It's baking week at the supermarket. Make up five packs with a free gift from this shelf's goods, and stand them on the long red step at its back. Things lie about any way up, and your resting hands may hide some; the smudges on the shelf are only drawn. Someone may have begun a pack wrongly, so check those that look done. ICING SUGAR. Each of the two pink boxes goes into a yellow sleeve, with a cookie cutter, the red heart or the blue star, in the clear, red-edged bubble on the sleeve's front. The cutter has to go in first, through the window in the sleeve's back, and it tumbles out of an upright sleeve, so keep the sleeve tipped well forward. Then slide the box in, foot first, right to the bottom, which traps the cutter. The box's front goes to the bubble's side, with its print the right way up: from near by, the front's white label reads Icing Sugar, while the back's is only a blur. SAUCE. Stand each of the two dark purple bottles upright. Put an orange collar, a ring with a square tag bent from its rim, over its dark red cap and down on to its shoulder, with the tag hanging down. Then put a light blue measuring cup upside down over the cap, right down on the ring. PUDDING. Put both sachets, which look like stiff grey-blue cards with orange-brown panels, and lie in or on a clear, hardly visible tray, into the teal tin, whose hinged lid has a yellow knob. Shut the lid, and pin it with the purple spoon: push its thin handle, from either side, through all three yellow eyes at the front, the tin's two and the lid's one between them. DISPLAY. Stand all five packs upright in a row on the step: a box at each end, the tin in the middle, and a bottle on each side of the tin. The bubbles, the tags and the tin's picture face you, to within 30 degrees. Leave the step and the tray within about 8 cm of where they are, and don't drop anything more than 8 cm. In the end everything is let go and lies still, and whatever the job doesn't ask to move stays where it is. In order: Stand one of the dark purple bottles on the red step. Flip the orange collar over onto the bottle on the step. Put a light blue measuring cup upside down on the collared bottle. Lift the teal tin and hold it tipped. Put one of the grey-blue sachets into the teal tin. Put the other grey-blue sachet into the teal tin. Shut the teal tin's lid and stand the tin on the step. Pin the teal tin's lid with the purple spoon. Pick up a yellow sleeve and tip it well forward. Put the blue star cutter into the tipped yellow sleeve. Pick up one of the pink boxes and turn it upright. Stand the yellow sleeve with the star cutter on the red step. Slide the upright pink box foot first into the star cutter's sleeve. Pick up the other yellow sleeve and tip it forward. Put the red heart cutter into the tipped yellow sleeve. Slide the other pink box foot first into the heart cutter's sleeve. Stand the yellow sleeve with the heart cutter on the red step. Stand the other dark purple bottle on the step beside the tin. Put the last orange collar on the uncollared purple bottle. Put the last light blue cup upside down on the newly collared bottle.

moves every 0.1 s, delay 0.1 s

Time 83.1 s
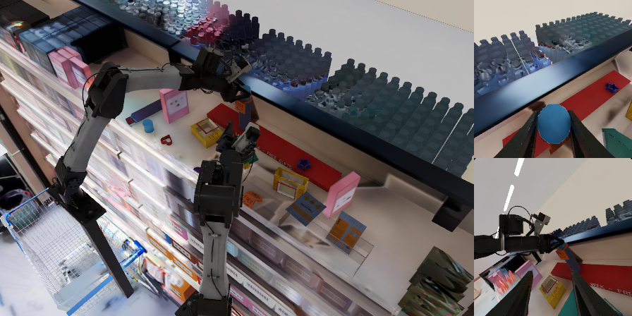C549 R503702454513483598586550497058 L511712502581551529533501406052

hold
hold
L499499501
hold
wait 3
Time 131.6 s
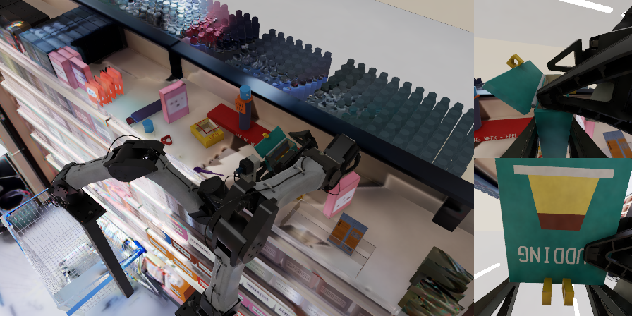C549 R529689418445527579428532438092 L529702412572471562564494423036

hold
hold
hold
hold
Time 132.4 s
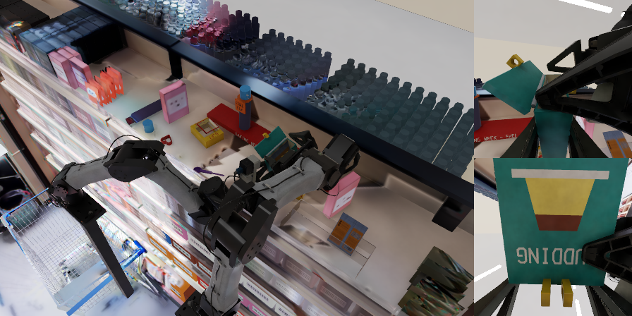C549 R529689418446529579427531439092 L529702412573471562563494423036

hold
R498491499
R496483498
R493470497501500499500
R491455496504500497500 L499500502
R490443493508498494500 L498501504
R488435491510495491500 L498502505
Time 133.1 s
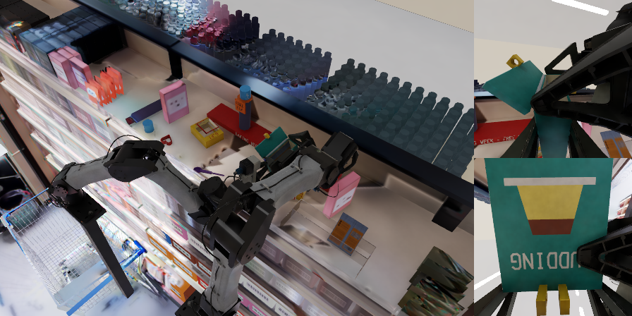C549 R527686417448536577427527438092 L530702411574470560562494421036

R496452484510492483500 L498502504
R503473479510489476500 L498502504
R510492476509488472500 L498502503
R517501477508487471500 L498502503
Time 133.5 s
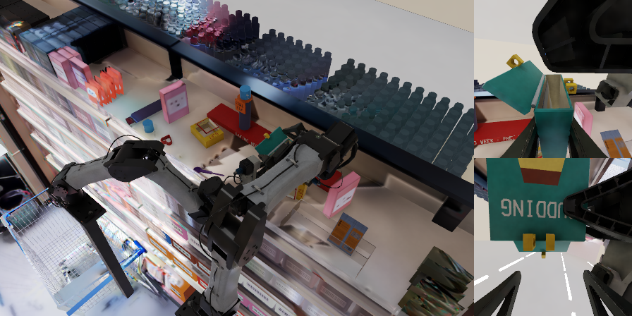C549 R524681410447545572437537431092 L529702411574470560562494422036

R520508477506488472500 L499501503
R521509479506488472500 L499501502
R522508479505488473500
R521508479504488474500
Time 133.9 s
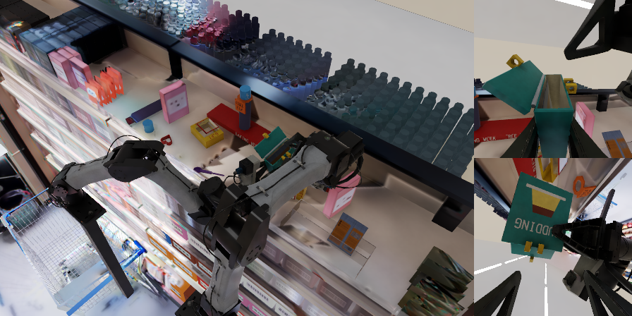C549 R529688402452560564457548423092 L529702412573470562563494423036

R522509481504488474500
R522510481503489475500
R521511481502489476500
R521511481502490476500
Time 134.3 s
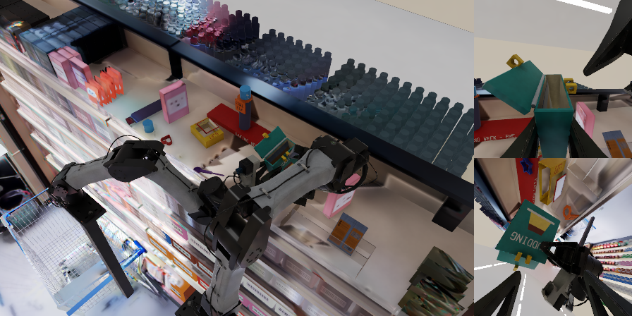C549 R534696395461573556480553417092 L529702412573471562563494423036

R522508482503489475500
R522505482503490475500
R523505483503489475500
R523506484502489475500
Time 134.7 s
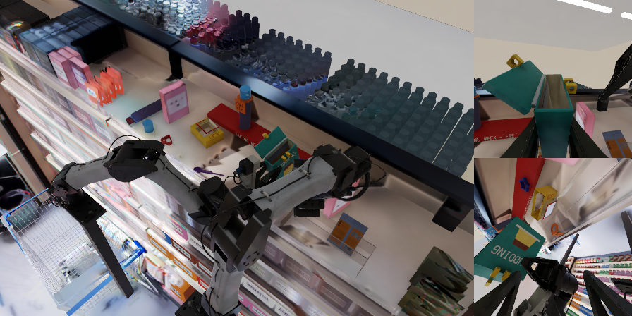C549 R542705390476584549507552415092 L529702412573471562563494423036

R524506486502489476500
R524507487502490476500
R526507488502490476500
R526507488501490476500
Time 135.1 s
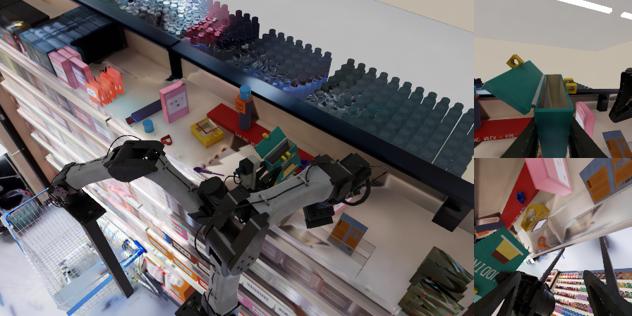C549 R550712386493589545530545416092 L529702412573471562563494423036

R527506489501489476500
R527507490501489477500
R528507491501489477500 L498500495498503499490
R529507492501489477500 L495501490496505499490
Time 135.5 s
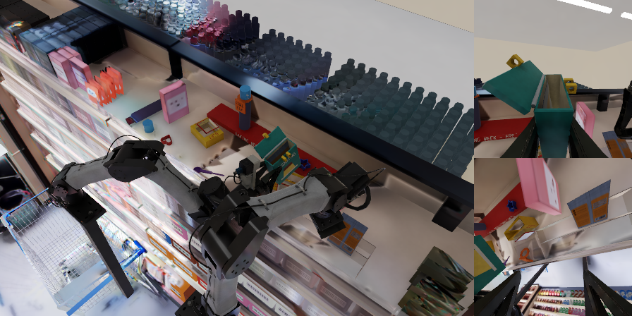C549 R558720384511590543549532419092 L529703412573471562563494423036

R529506494501489478500 L489505479492510499490
R528505495500489479500 L483506467488515499490
R521500496501491484500 L485503466489515498490
R522503498501491484500 L490505468487518497490
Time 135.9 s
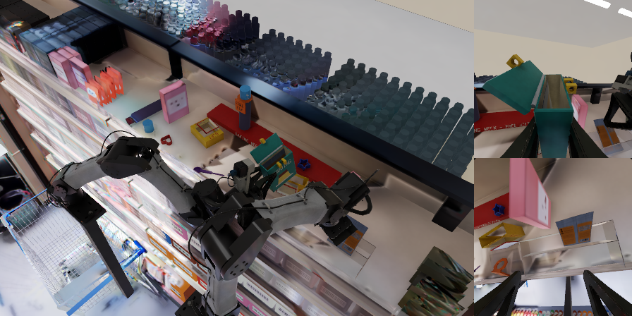C549 R566725383526586543563518425092 L524705404581479555554488417036

R528507499501490482500 L494510474485520499490
R533511500501490480500 L501517484484522501490
R534517500499490480500 L507518492482523501490
R528521504499492487500 L515516500483522500490
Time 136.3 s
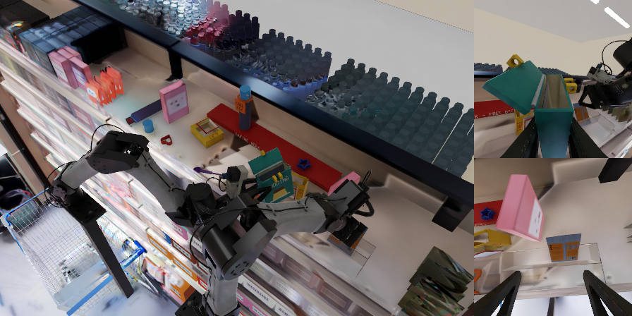C549 R577729384543577546572501431092 L524712398592490539536479409036

R521520506500494493500 L519514510484519500490
R517514508502495496500 L519512513486516500490
R512506506503497498500 L513507507490512499490
R508503505503498500500 L511504503493509499490
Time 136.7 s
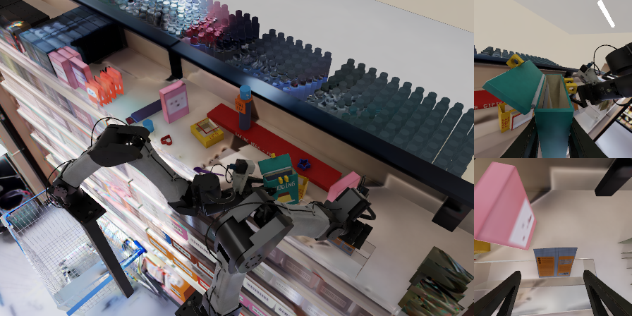C549 R581735386547575546575494434092 L528716403596496527525469408036

R508501506504499501500 L510504503495506499490
R508501507505499501500 L510504506496504500490
R507499508505498501500 L510503510497502499490
R507497508505498501500 L510503511
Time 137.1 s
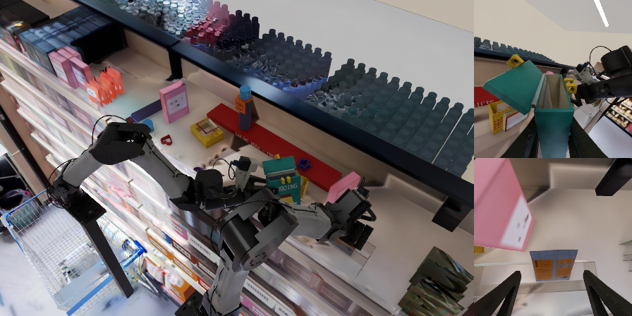C549 R582737386547576545574493434092 L529718404597499522521467408036

R507496508505498501500 L511502509498500499490
R508496509506499501500 L511505508
R509494510506499501500 L510507508498500500490
R508493509506499501500 L509508508
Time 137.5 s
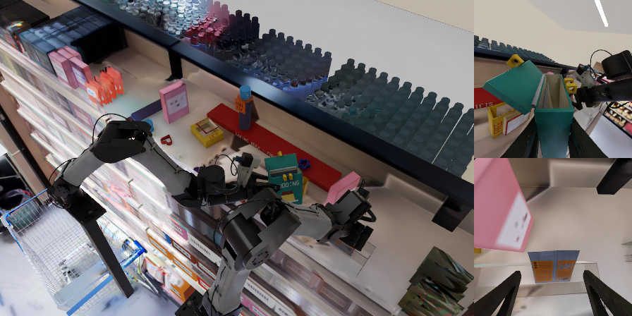C549 R582738386547576545574494434092 L531716406598499521520465408036

R508491508506499500500 L508509506
R509489508506499500500 L507509505
R508490508506499500500 L506509504
R508490508506499501500 L506510504
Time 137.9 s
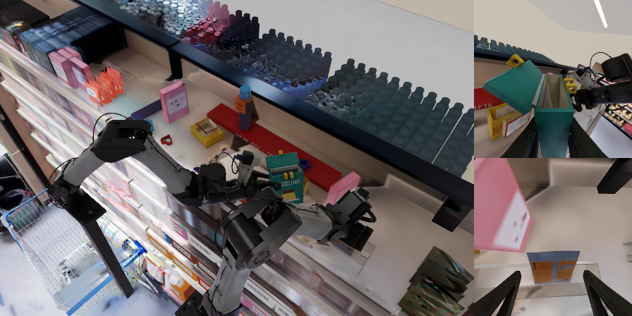C549 R583739386547576545574494434092 L531716406598499521519465408036

R507490508505499500500 L506510504
R505490507505499500500 L505511504
R502495503504499501500 L503511503
R502497501 L501506502
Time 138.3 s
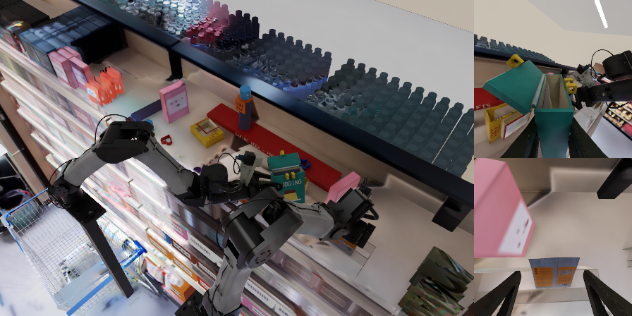C549 R584737388546574549575496434092 L532719407598500521520464409036

R502498500
L500496501
L500497501
L500498501
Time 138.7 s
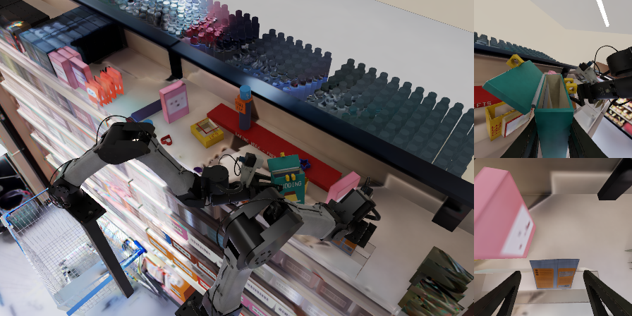C549 R584736389546574550575497434092 L533719407598500522520464409036

L500498501
L500498501
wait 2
R501501500
R502501500
R504504501500498500500
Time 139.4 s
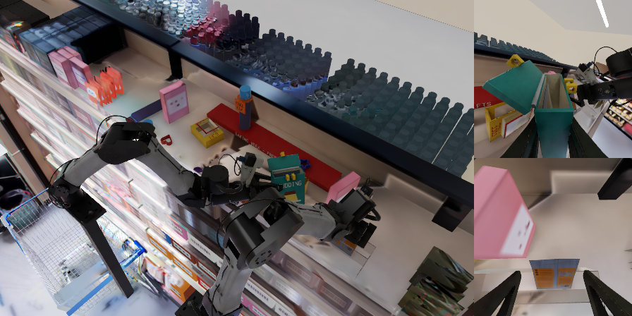C549 R585737388546574550575498434092 L533719407598499522520464409036

R506506502
R506507504
R504507506
R503505507500497499500
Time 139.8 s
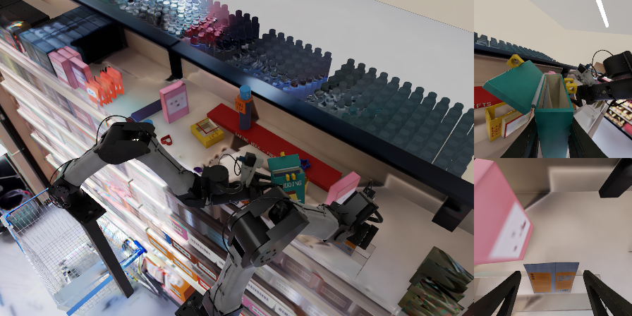C549 R587740389545574550575499434092 L533719407598499522520464409036

R503505507500497499500
R501503506500497499500
R501503506
R502503507
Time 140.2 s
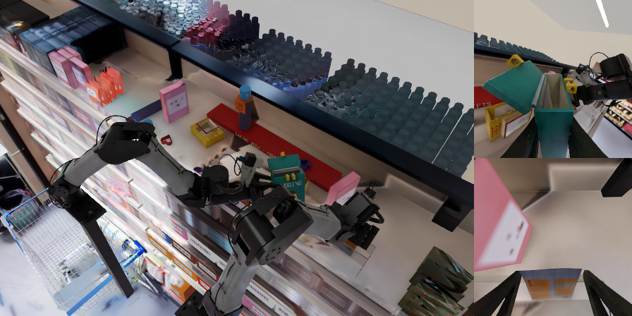C549 R588741390545574550575499434092 L533719407598499522520464409036

R502502507
R500501505
R498499505
R498498504
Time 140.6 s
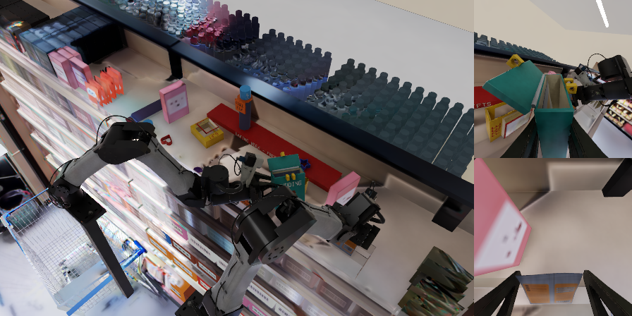C549 R588742390545574550576499435092 L533719407598499522520464409036

R498498504
R498498505
R498498504
R499499502
R499499502500499499495
R499499502500499500495
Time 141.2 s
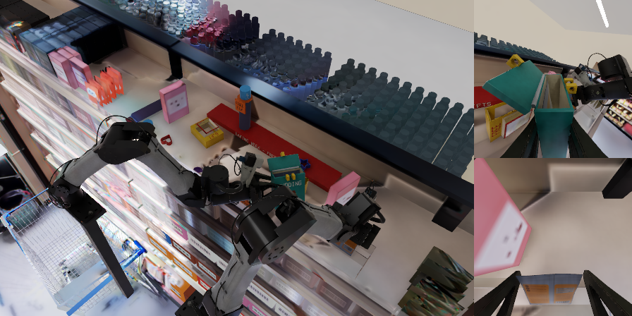C549 R589741391545574551576498435090 L533719407598499522520464409036

R499500501500500500491
R499500501500500500491
R499500501500500500491
R499501499499500500491
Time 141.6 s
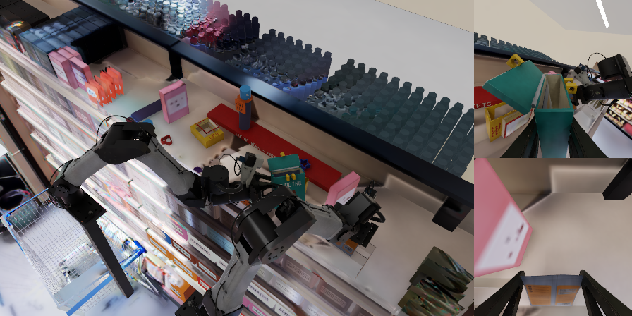C549 R589741391545573551577498436079 L533719407598499522520464409036

R499500500499501500491
R500500499500501500491
R500500499500501500491
R500500499500501500495
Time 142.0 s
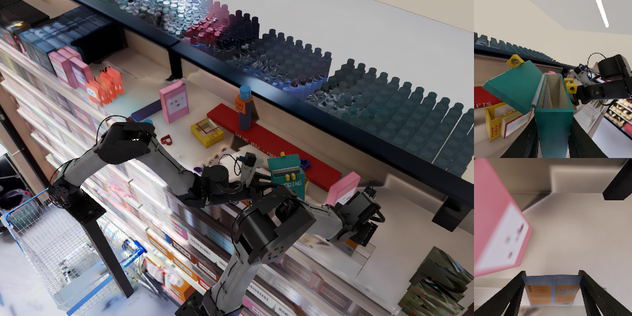C549 R588741391545573551577498436077 L533719407598499522520464409036

R500500499500500500495
R500501499500500500495
R500500499500500500506
R500500499
